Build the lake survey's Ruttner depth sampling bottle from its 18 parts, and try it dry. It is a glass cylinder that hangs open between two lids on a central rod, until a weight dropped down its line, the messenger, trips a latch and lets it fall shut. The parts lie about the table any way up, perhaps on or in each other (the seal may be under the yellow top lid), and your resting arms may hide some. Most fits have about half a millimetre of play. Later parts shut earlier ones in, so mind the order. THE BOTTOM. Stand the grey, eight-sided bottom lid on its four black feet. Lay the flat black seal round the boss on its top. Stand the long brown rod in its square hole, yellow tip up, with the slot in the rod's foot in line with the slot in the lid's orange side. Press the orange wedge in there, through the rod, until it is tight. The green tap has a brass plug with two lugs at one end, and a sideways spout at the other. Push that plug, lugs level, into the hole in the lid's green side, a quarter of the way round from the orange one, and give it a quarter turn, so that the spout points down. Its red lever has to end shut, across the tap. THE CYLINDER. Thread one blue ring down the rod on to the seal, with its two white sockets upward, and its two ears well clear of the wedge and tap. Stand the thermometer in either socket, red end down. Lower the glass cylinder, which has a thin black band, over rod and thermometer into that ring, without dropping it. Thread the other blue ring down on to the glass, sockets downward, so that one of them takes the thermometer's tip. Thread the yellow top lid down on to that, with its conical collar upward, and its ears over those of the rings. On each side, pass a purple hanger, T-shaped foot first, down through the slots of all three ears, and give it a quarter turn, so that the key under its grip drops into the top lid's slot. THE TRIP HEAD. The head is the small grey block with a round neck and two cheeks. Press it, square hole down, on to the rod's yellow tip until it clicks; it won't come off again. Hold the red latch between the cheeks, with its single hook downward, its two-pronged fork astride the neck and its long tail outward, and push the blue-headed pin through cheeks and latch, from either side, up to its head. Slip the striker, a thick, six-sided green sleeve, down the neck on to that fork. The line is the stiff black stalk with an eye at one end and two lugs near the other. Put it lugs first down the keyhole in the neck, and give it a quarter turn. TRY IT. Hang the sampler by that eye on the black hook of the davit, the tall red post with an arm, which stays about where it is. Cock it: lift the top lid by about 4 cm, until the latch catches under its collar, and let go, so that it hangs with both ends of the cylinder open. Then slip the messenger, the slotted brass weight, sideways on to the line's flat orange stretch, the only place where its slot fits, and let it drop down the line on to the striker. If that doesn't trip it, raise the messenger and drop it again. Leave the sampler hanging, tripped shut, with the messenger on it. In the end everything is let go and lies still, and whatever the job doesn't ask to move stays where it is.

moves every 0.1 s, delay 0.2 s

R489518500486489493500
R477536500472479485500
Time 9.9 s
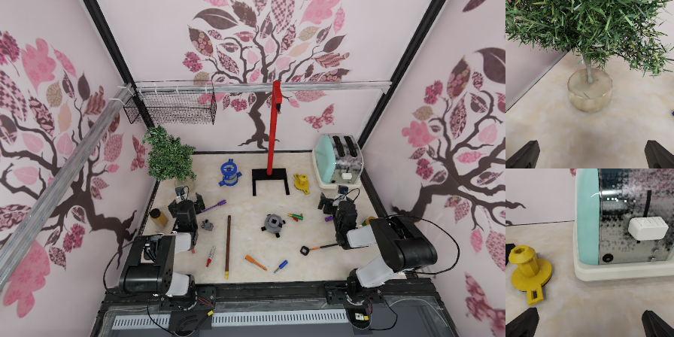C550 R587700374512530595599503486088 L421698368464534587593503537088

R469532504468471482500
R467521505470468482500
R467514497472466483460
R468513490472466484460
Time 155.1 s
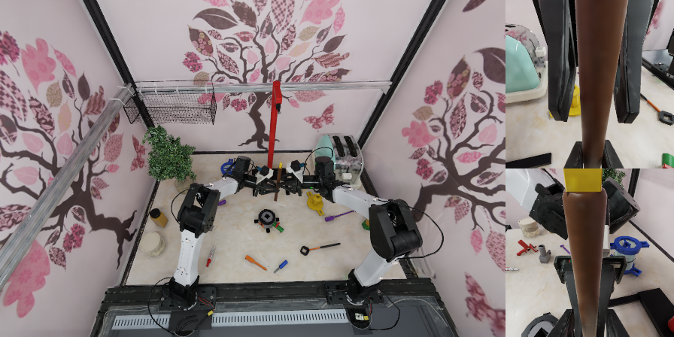C550 R523673373406526522523500597025 L524688372596519482481503402014

R497500501500501499487
R497500501500501499487
R498500501500501499487
hold
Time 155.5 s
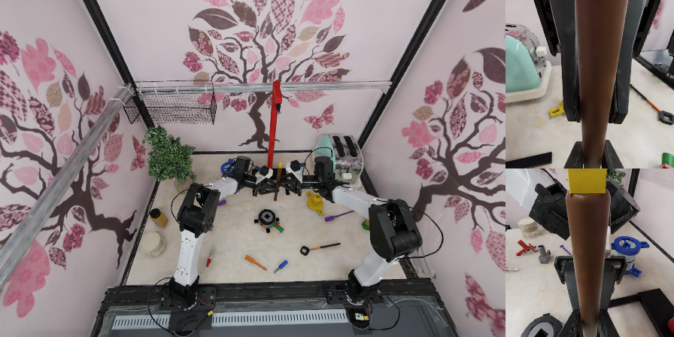C550 R522672373406527522523500597013 L524688372597519482481503402014

hold
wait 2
L501500500500500501514
L501500500500500501513
L501500500500500501511
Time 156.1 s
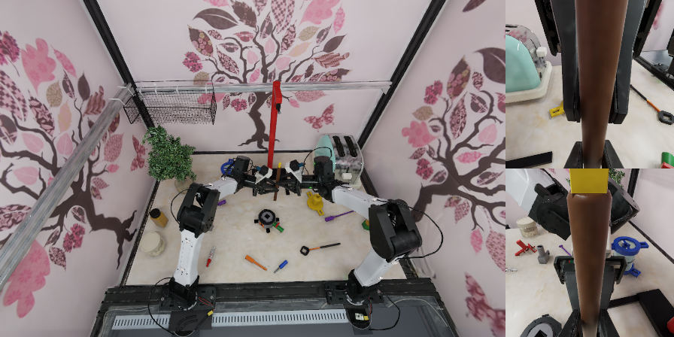C550 R522672373406527523524500597013 L524688373597519482481503402015

hold
R501498500 L501498499
R501497500 L501497500
R501497500 L493496501
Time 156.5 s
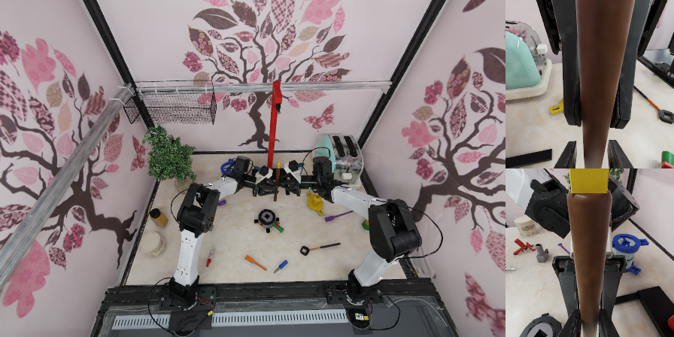C550 R522673373407528523524500597013 L524689373596520483482502402025

R501497500 L486494503
R500498499 L479494503
R500498498 L475492504
L472491503500501497500
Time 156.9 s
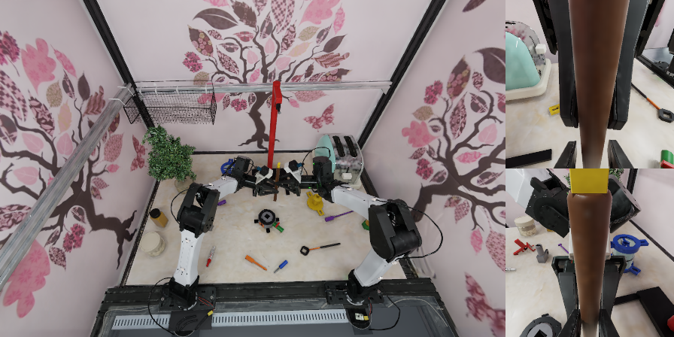C550 R522673373407528523524500597013 L523688373596521482481503402025

L474490501499502497500
L482492497499503497500
L489493496499503497500
L494497494498503497500
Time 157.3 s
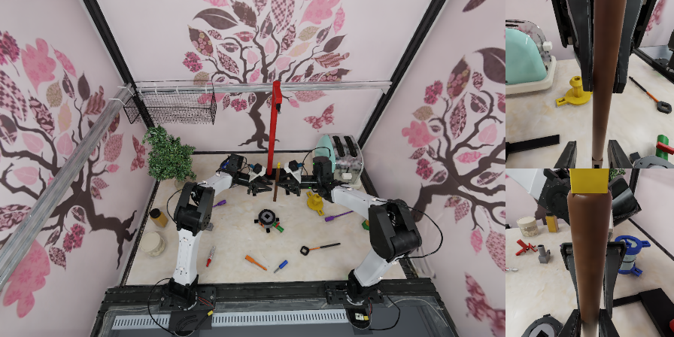C550 R521673373406528522523501597013 L516687375596521484482504402025

L496499495497502498500
L496498497497501498500
L496498498497501498500
L497498499498501498500
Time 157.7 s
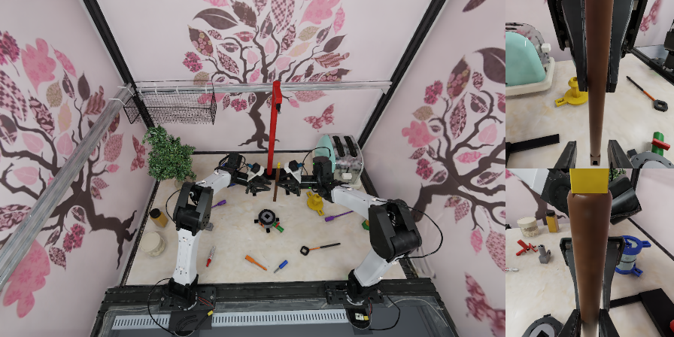C550 R521673373406528522523501597013 L515686374596521482481505402025

L497499500
hold
hold
hold
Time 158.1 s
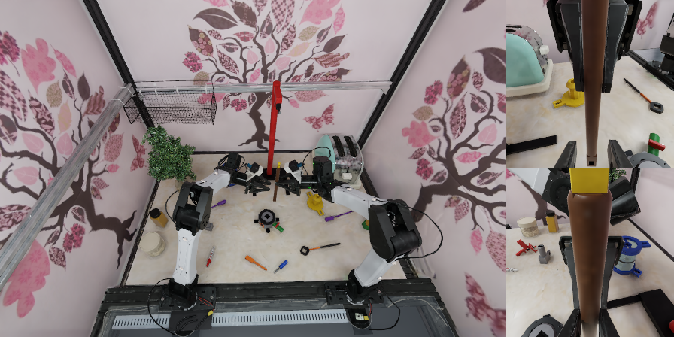C550 R521673373406527522523500597013 L514685374596519481480503402025

hold
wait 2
R504499496497514494490 L491505493502493507500
R509498492494527488490 L481509486504486513500
R504480480497536492490 L471512470504481517500
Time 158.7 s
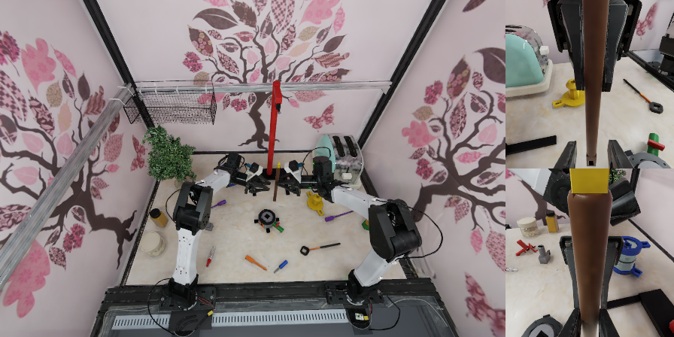C550 R522673373407528523524500597013 L514686374596519481480503402025

R496461469502539498490 L467503464507479518500
R488469470504535505490 L468505463509477517500
R485481479504531509490 L469514465508475517500
R488503492501525509490 L472526460505474516500
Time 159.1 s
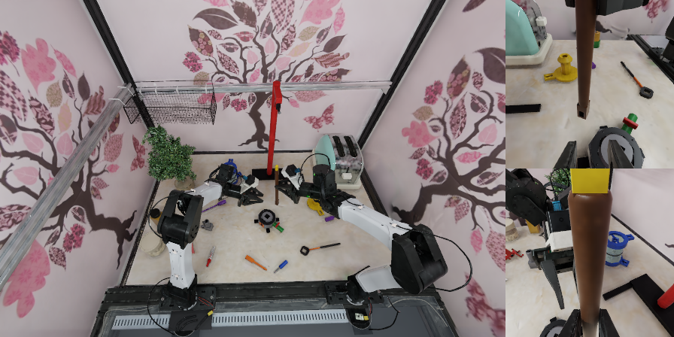C550 R519665362417533545547496588013 L505691360594533494494498400025

R491515497499521507490 L475531456504475514500
R497512501500517506490 L480527462504478510500
R498507503502513506490 L486520470505482506500
R499506503502510505490 L490514482505486504500
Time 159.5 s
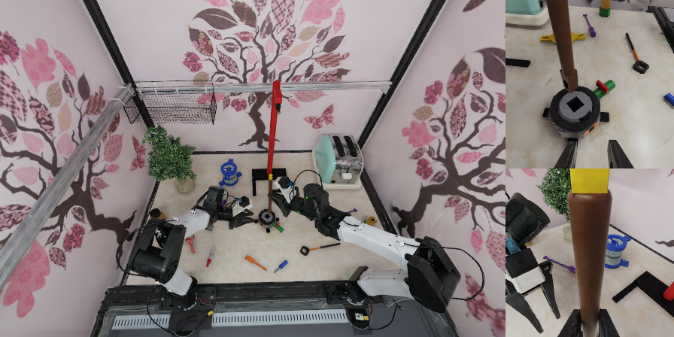C550 R513667353424529559561499579013 L495701341587548512514498401025

R499509501501507504490 L492511485504489502500
R499505501501506503490 L495504495505492501500
R500501502501505502490 L497499501505494500500
R500498503501504502490 L499495506505495500500
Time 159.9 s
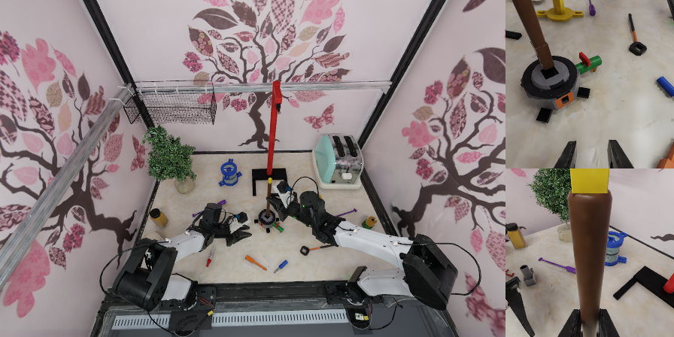C550 R512670352428528563566500575013 L492707331583552520524498403025

R500498503501504502490 L500495505505496500500
R500498502501503502490 L500496504504497500500
R500498502502503502490 L500496503504497500500
R500499502501502501490 L499497502503498500500
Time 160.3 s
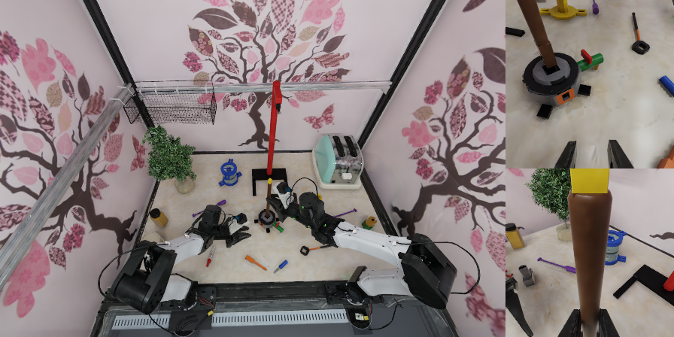C550 R512671353428527564567501574013 L491707331582552523527500404025

hold
hold
hold
hold
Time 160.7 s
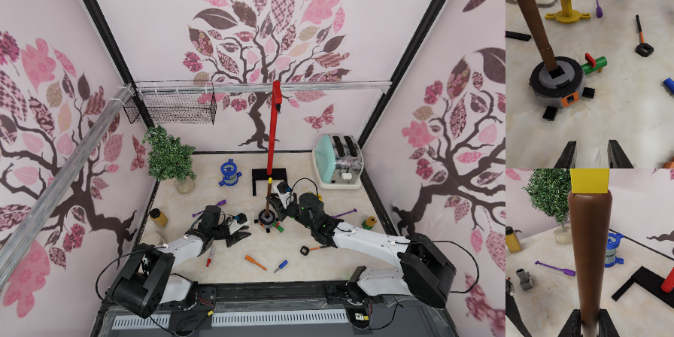C550 R512670353429526566568501573013 L491707332582551526528502404025

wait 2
R488497490500489500490 L494488488497507496500
R477493481500477499490 L487474477493513492500
R468487473502467500490 L485457484497511488505
R464479470503461501490 L488446495503508486505
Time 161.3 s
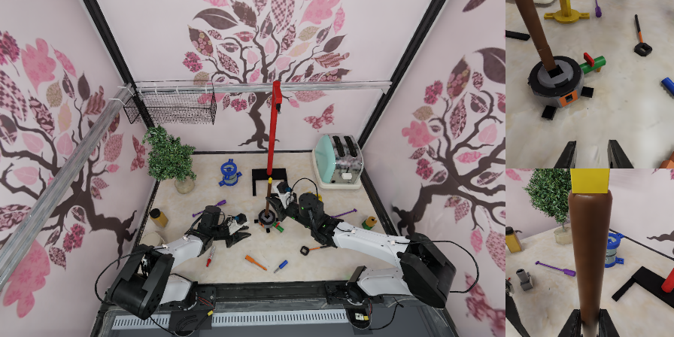C550 R511670352427526564566501575013 L490706331583551524527501404025

R467481470504459503490 L496456495504507488500
R471488470504457503490 L501468493503506490500
R479502467504457503490 L503482492500505494500
R485508464504457505490 L502488495499504496500
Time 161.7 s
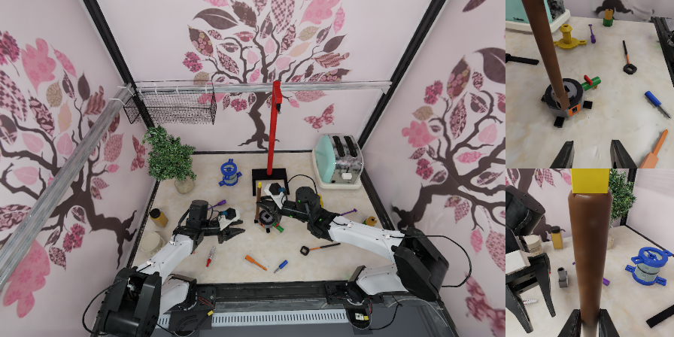C550 R500667344408524532533502594013 L486691330589540522523503403030

R493510465504462506490 L501492497498503497500
R499510469503468506490 L501494498498502498500
R503508476503476505490 L501494499499502498500
R505508481501482504490 L500494500
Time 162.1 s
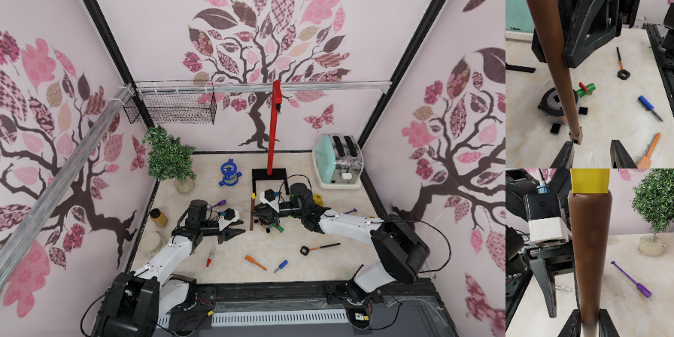C550 R496674337403522501502504600013 L487690329590538521521503402030

R505506487501488502490 L500494500
R505505492500492501490 L500496501
R505503495500495500490
R505502497499496500490
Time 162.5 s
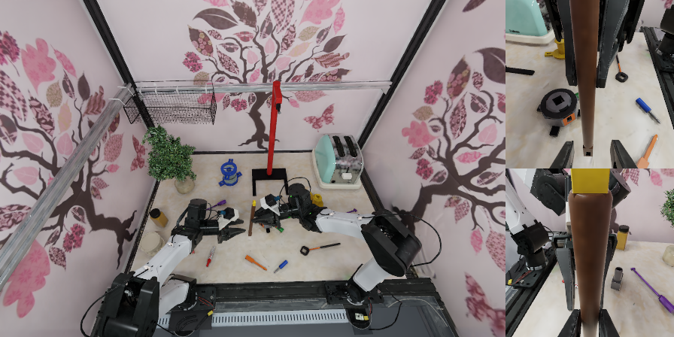C550 R496676333403519487487502599013 L487688329591536519520502402030

R505503498499497500490
R505503499
R504504499
R502504498
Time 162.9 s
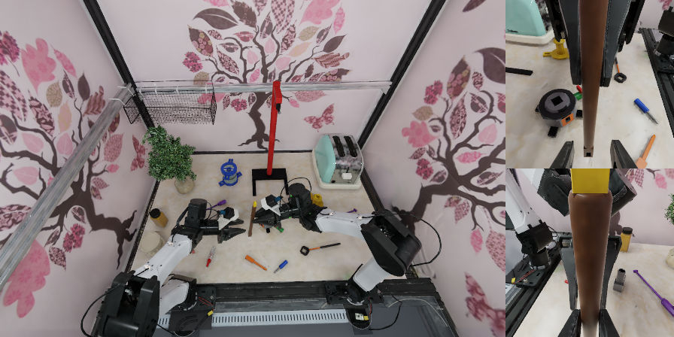C550 R496675332403518484484501599013 L487689329591536518519501402030

R501503498
R501502499
hold
hold
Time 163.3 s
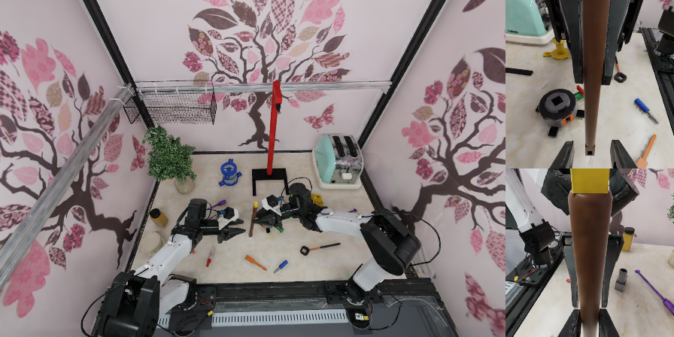C550 R497676332403517483482501598013 L487689329591536518519502402030

hold
L504499506502496500500
L509498513504493500500
L515501511503494500500
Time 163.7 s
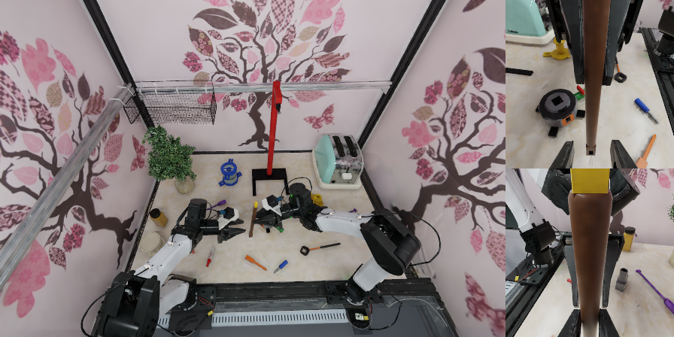C550 R497676332403518482482501598013 L487688329591536519519502402030

L519507505501496500500
L518513502499497501500
L515514502498497501500
L511512502498497501500
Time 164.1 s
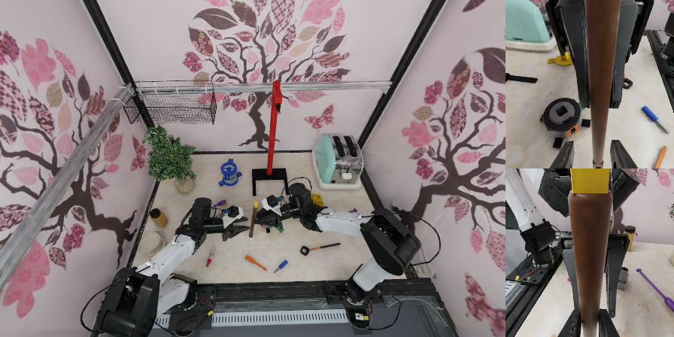C550 R497676332403518482483502598013 L492688331591535521520505402030

L508511501498497501500
L505509499498497501500
L502508499
L500508499
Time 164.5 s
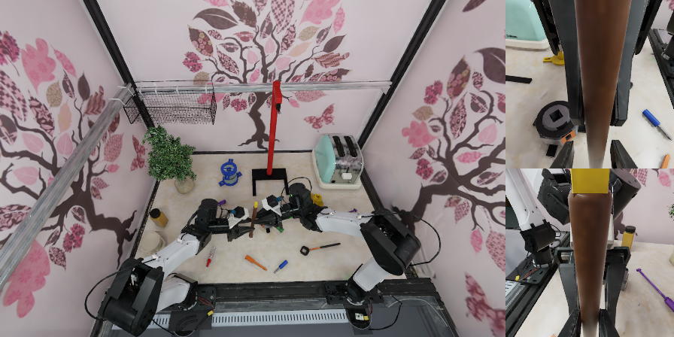C550 R497676332403518482483502598013 L496690331591536520520504402030

L500508499
L500508498499498501469
L500508498499498501470
L499506499499498501487
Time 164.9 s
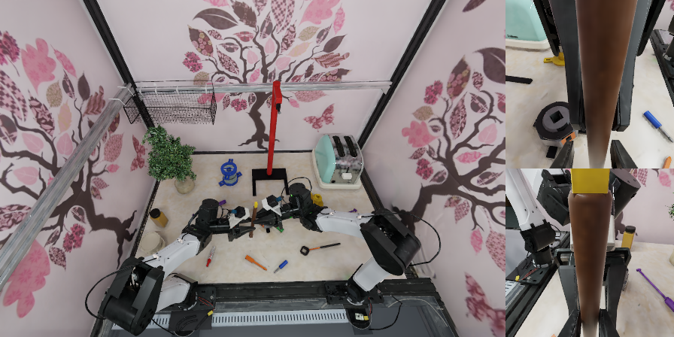C550 R497676332403518483483502598013 L496690331591536521521504402022

L498505501499498501487
R499498500 L498505501500499501487
R499498500 L498504501
R499498501 L498504501
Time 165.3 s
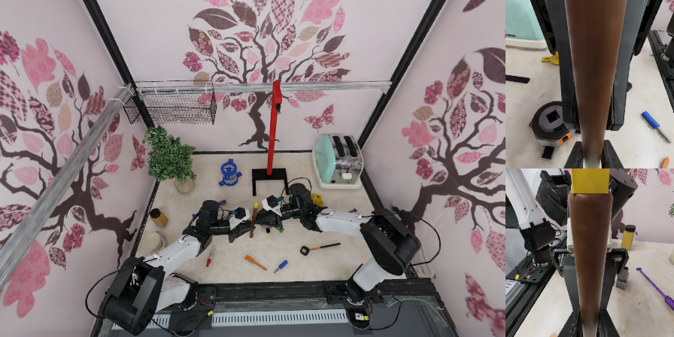C550 R497677332403518483483502598013 L497691331591535520521503402014

R499497501 L498504500
R499497501 L499504500
R499497501 L499503500
R499497501 L499503500
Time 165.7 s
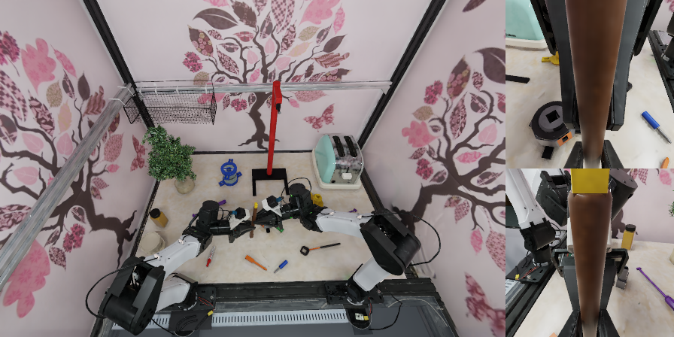C550 R497677332403519483483502598013 L497691331591535521521503402014

R499497501 L499503500
R499497500 L499503499
R499497501 L499503499
R499497501 L499503500
R499497500 L499503500
R499497500 L499503499
R499497500 L500503499
R500497501500501500514 L499503499
R500497501500501500513 L499503499
R500497501500500500511 L499502499
L504490500500502497490
R501504498 L506482502503502495490
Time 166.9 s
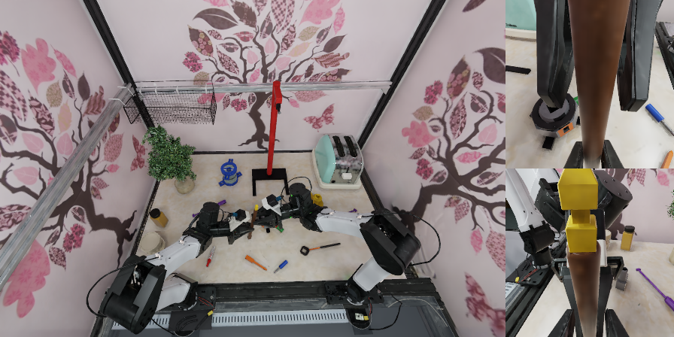C550 R497675332403517483483503599025 L495696330588541522524502403014

R501505498 L506481502503502495490
R509504499 L505482503503502495490
R516503500 L505483503503502495490
R522502501 L504487502502502496490
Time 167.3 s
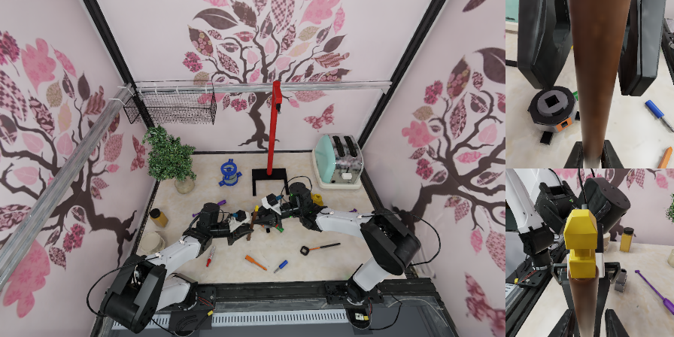C550 R497675332403518483483502599025 L495695330589540522523502403014

R525504500 L502493500
R526508497497497498500 L501497500
R526510495496497497500
R519511493496497497500
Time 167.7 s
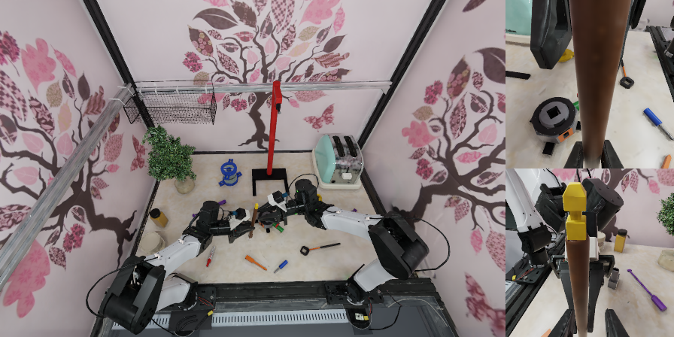C550 R502672335402517486485499599025 L496692331590537521522503402014

R511511491496497498500
R506512491496496498500
R504513492496497498500
R504511494496498498500
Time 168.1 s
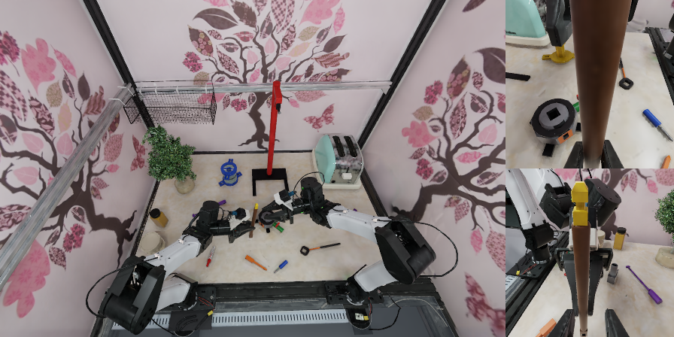C550 R507672335403517485485499599025 L496692331591536521521503402014

R504511495496498498500
R503509496496498499500
R502507497
R501505498
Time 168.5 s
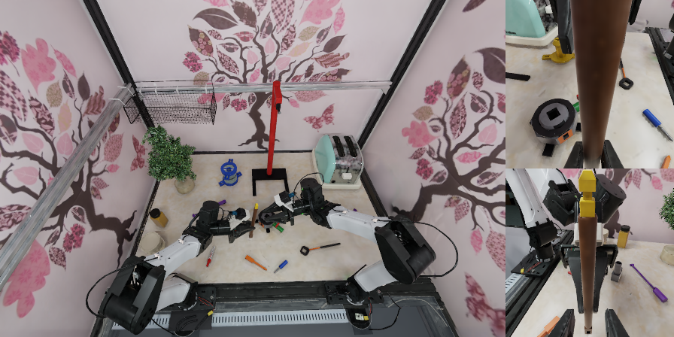C550 R508673334403518483483501599025 L496692331591536521521503402014

R500504500
R499502501
R499501502
hold
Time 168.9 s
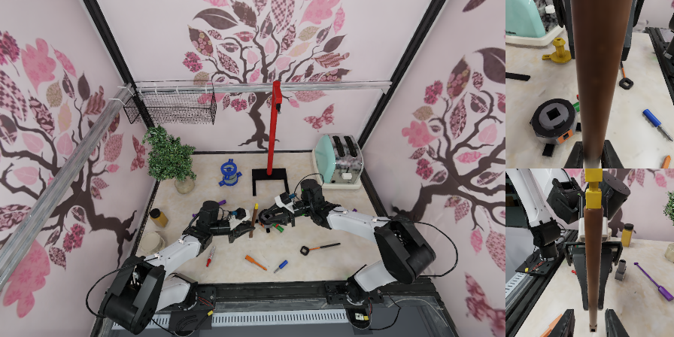C550 R508674333403518482482503598025 L496692331591536521521503402014

hold
hold
R500498501
hold
hold
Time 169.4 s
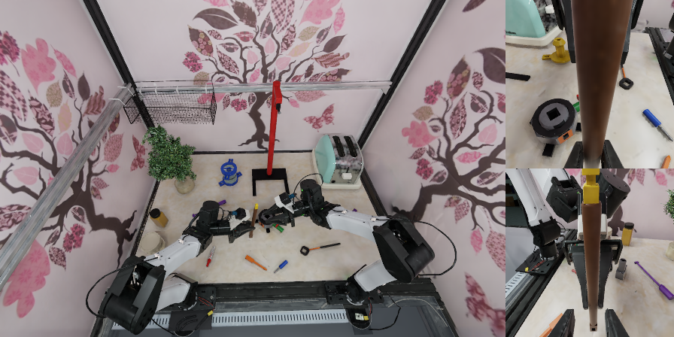C550 R508675333403518482482503598025 L496692331591536521521503402014

hold
R509516506502506495500 L497492523499482504490
R519532511503511490500 L495483547499465507490
R534551513503517484500 L508462559503456502490
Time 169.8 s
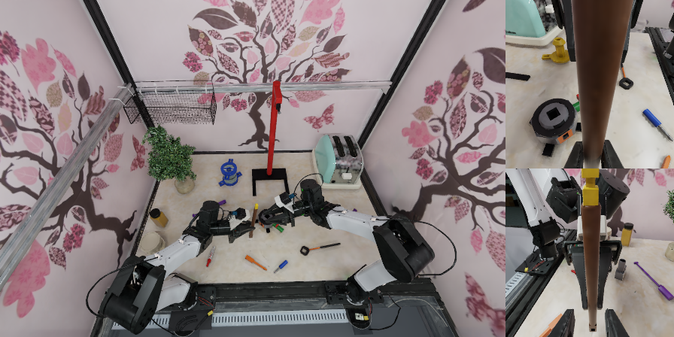C550 R508675334403518482482502598025 L496692332590538523524503403014

R545560512503520480500 L519447560506454496490
R549558506503518479500 L526455549506460491490
R549553501503516480500 L526465542506465488490
R540543496502512483500 L517486532504471489490
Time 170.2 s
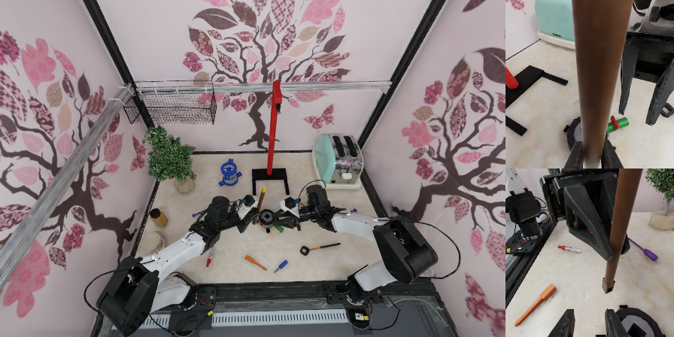C550 R519689337405531498499504600025 L503682344578538550551508414014

R532535493501508486500 L511496524504476490490
R522524493501505489500 L504497518505482491490
R518518494501504492500 L502498514505486491490
R512511494501502494500 L499502508504489493490
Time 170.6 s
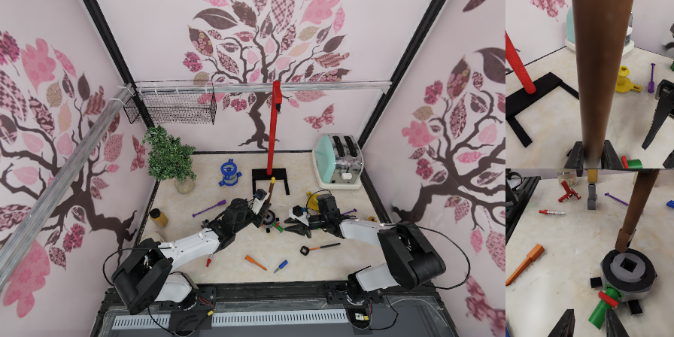C550 R532702337412546510513503599025 L513681351566533568570505429014

R507507496501501496500 L499508503502492496490
R504503497501500497500 L497507500501494497490
R503502497 L496503501501496498490
R503502496 L496499501502496498490
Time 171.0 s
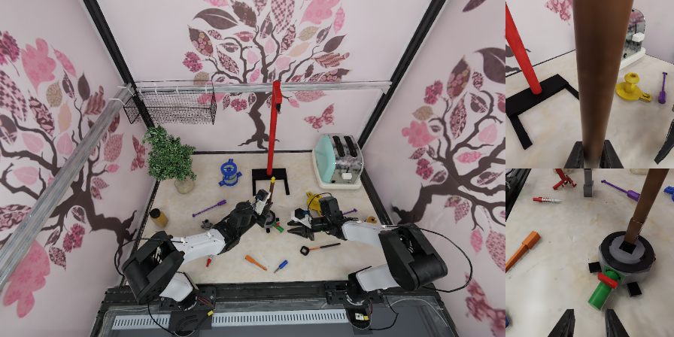C550 R534705337414549512515502599025 L514684353562530572575504434014

R502502496 L496499501502497498490
R502502497 L496500500501497498490
R501502497 L497501500
R501502498 L497502500
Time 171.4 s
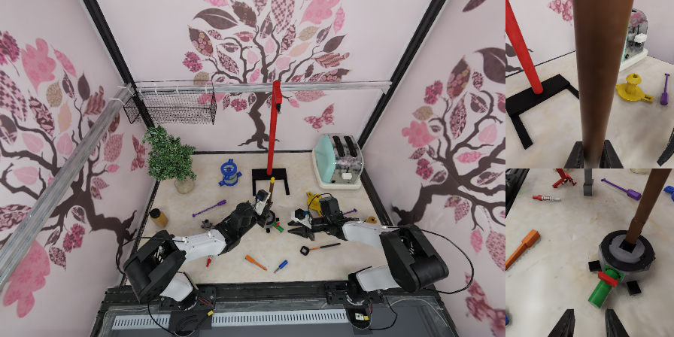C550 R535705336414550513515501599025 L514683353562529573576504435014

hold
hold
hold
hold
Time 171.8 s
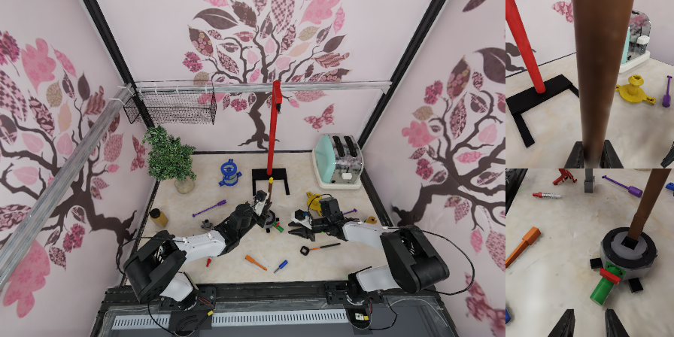C550 R535705336415551512515502599025 L513683353561528575577503436014

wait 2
L500504499
L500506498
L499509498500499500490
L499508499
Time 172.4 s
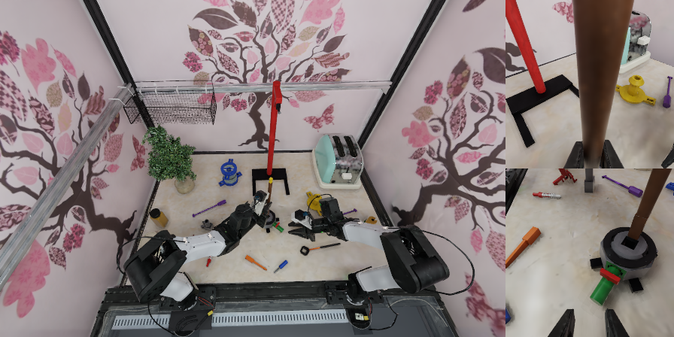C550 R535705336415551512515502599025 L513684353560528575577503436014

L500503500
L500498501
L500497501
L500498501
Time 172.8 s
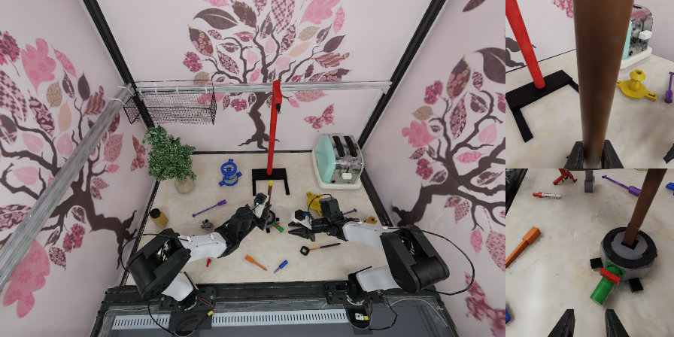C550 R535705336415551512515502599025 L513687352560528575577503437014

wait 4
L499502500
L499505500500501499490
L499509501
L499510501
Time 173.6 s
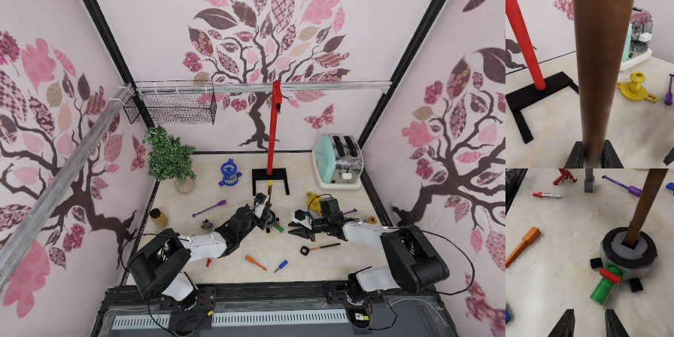C550 R535705336415551512515502599025 L513686353560527575578503437014

L500506500
L500504499
hold
hold
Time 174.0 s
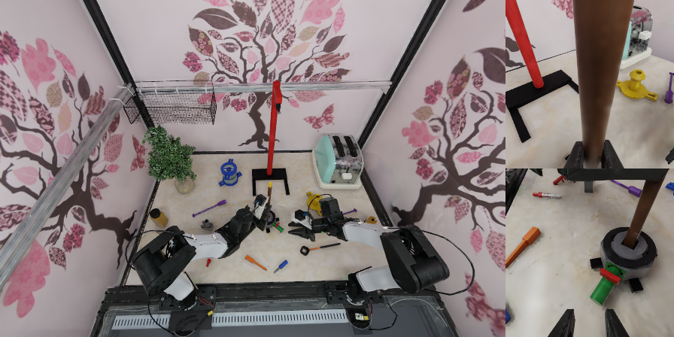C550 R535705336415551512515502599025 L513689352560527575577503437014

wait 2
L500504500500502500490
L500507501
L499509501
L500509501
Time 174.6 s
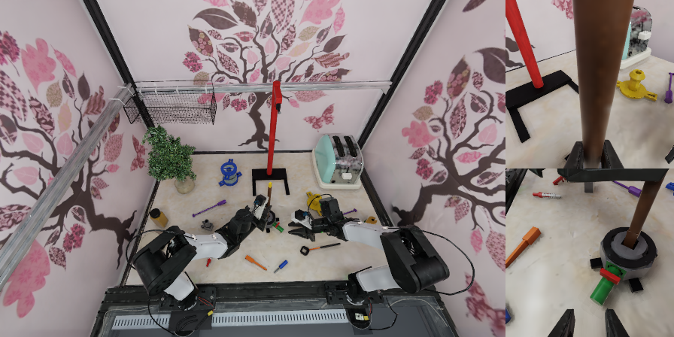C550 R535705336415551512515502599025 L513689352561527575577502436014

L500507500
L500507500
L500504500
hold
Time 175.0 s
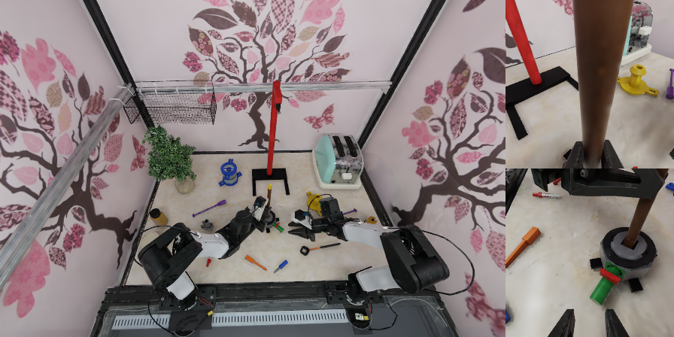C550 R535705336415551512515501599025 L513693353561527574577502436014

hold
hold
hold
L500503501
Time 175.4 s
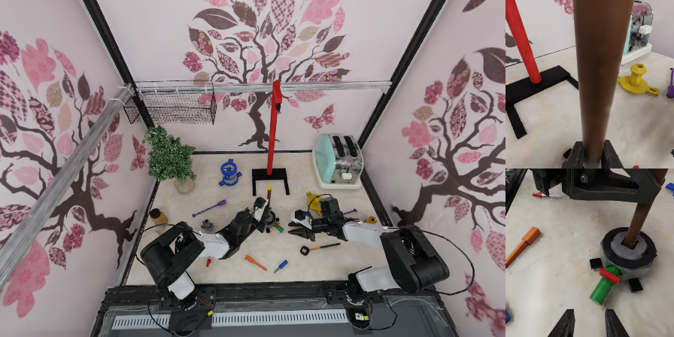C550 R535705336415551512515501599025 L513693352561527574577502436014

L500506501
L500508501
L500504501
hold
hold
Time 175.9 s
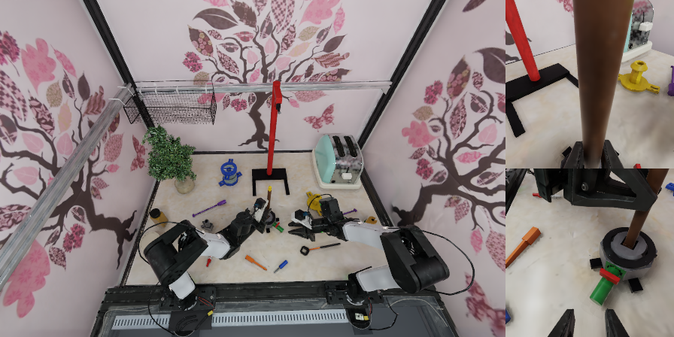C550 R535705336415551512515501599025 L513695353561527574577502436014

hold
L500500501500499501526
L500500501500499501526
L500501500499499501520
L500502500
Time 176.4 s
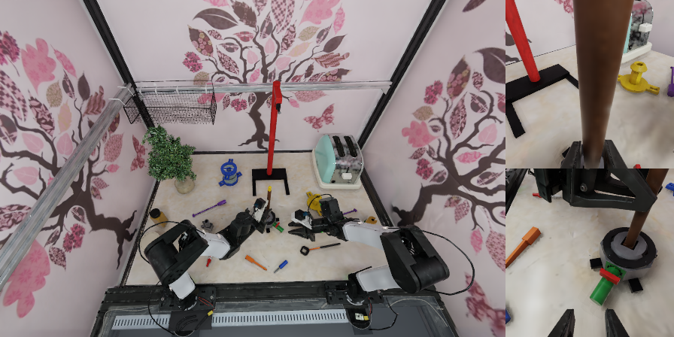C550 R535705336415551512515501599025 L513695353562526574577502436028

L500503500
L500503500
L500502500
hold
hold
